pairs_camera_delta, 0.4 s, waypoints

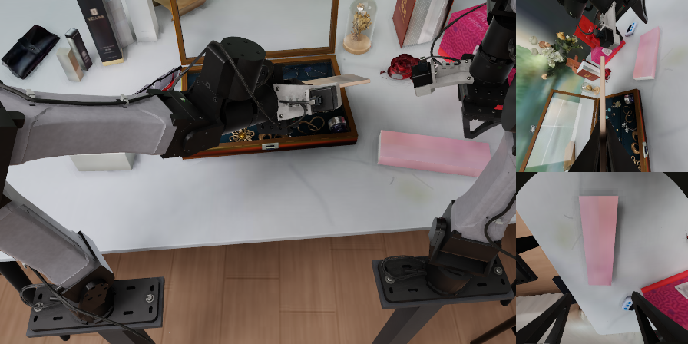R 369 -104 783, 3 59 81, 17 -80 57, 87. L 77 -131 713, 72 -29 63, 15 95 27, 7. Camera 719, -3 -57 -82

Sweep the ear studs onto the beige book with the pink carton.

R: grip=+1 | L: position x=-25 y=+19 z=-4 rotation rx=+12.6 ry=-3.2 rz=+0.0 grip=-7
